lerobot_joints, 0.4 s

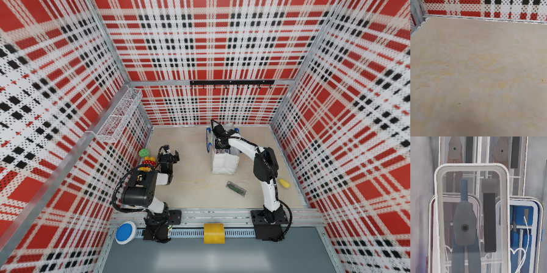R joints 34 123 107 -54 13 32, 433 -56 117, 40 0 -92, 0 -100 0, 42. L joints -4 90 21 49 -15 -2, 388 321 108, 93 19 -32, 19 -98 -3, 91. Camera -122 58 895, 64 0 -77, 0 -100 -1
{"right_j1.pos": 34.1, "right_j2.pos": 122.9, "right_j3.pos": 106.6, "right_j4.pos": -53.7, "right_j5.pos": 12.9, "right_j6.pos": 32.0, "right_grip.pos": 46, "left_j1.pos": -3.9, "left_j2.pos": 89.5, "left_j3.pos": 20.8, "left_j4.pos": 49.4, "left_j5.pos": -15.1, "left_j6.pos": -2.5, "left_grip.pos": 100}

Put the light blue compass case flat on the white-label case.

{"right_j1.pos": 34.5, "right_j2.pos": 123.0, "right_j3.pos": 115.8, "right_j4.pos": -63.8, "right_j5.pos": 13.2, "right_j6.pos": 32.8, "right_grip.pos": 35, "left_j1.pos": -3.9, "left_j2.pos": 89.5, "left_j3.pos": 20.8, "left_j4.pos": 49.4, "left_j5.pos": -15.1, "left_j6.pos": -2.5, "left_grip.pos": 100}
